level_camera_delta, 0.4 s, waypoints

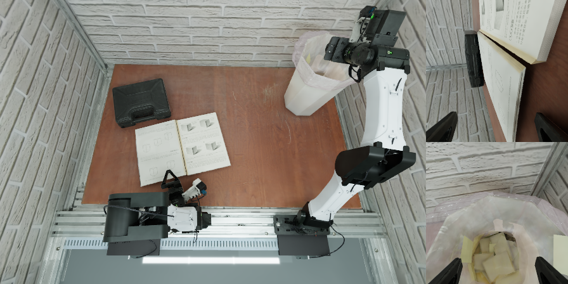R 432 509 544, 14 61 78, 98 1 -18, 78. L -145 793 170, -30 34 89, 10 94 -32, 87. Camera 844, 1 92 38, 100 -2 0

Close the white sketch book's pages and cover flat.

R499495500502500500501 L499499500500500500501
